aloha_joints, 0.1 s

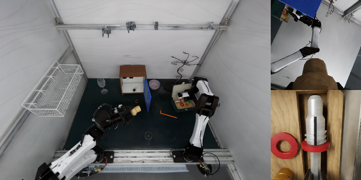R joints -17 139 125 -81 -11 -115, 442 -405 53, -2 19 -98, 99 13 1, 12. L joints -35 43 26 17 29 -115, 203 71 281, 45 -89 0, 38 19 91, 54. Camera -130 65 883, 64 -1 -77, -1 -100 1
[-0.604, 0.756, 0.446, 0.302, 0.506, -2.002, 0.57, -0.290, 2.420, 2.179, -1.413, -0.187, -2.002, 0.13]

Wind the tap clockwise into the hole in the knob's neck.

[-0.604, 0.756, 0.446, 0.303, 0.506, -2.002, 0.13, -0.283, 2.411, 2.284, -1.555, -0.184, -1.995, 0.00]
